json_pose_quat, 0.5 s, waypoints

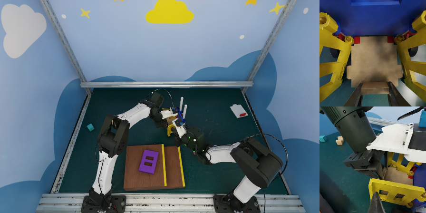R 339 -25 110, 72 60 -34, 64 -77 -1, 0. L 417 11 57, 13 -48 -87, -96 -26 0, 36. Camera -126 36 892, 63 1 -78, 0 -100 -1
{"right": {"position": [0.339, -0.025, 0.110], "rotation": [0.198, -0.772, -0.275, -0.538], "gripper": 0.000}, "left": {"position": [0.417, 0.011, 0.057], "rotation": [0.154, 0.768, -0.587, 0.204], "gripper": 0.036}}

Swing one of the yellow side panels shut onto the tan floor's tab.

{"right": {"position": [0.354, -0.016, 0.107], "rotation": [0.197, -0.772, -0.274, -0.538]}, "left": {"gripper": 0.000}}
